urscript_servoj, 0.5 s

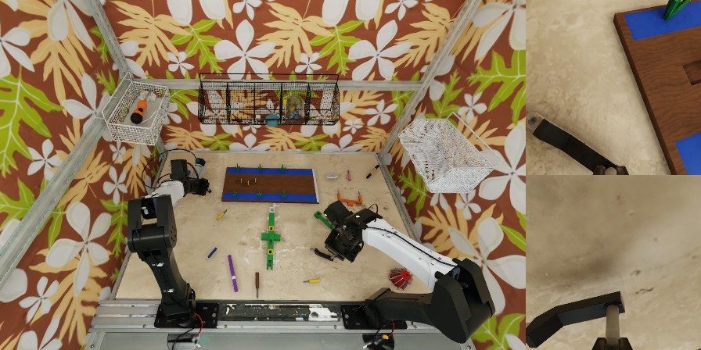R joints 29 75 50 -63 -2 67, 180 -197 75, 0 4 -100, -62 -79 -3, 8. L joints 9 110 72 -14 24 17, 485 309 70, 60 -32 -73, -33 -94 13, 8. Camera -109 64 874, 63 0 -78, 0 -100 1
servoj([0.4974, 1.3068, 0.8747, -1.0973, -0.0390, 1.1673]) # right
rq_move(232) # right
servoj([0.1543, 1.9254, 1.2532, -0.2430, 0.4184, 0.2966]) # left
rq_move(232) # left

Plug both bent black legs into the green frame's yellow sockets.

servoj([0.4783, 1.2623, 0.8907, -1.0382, -0.1332, 0.8963]) # right
rq_move(255) # right
servoj([0.0582, 1.6738, 1.0190, -0.1775, 0.3971, -0.0609]) # left
rq_move(255) # left
